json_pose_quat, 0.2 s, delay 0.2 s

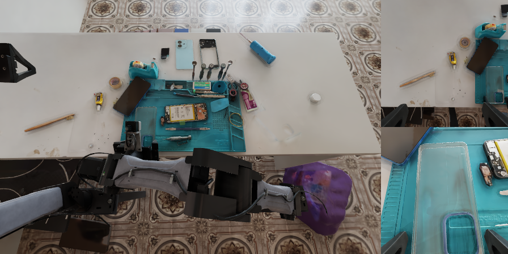R 190 136 18, 70 -3 -71, -3 -100 1, 92. L 277 358 304, 48 2 -88, 1 -100 -1, 92. Camera 34 -26 607, 34 -2 -94, -1 -100 1
{"right": {"position": [0.190, 0.136, 0.018], "rotation": [0.012, 0.925, -0.013, 0.379], "gripper": 0.092}, "left": {"position": [0.277, 0.358, 0.304], "rotation": [0.007, -0.969, -0.003, -0.247], "gripper": 0.092}}

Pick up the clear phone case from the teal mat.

{"right": {"position": [0.189, 0.137, 0.013], "rotation": [0.009, 0.925, -0.010, 0.380]}}
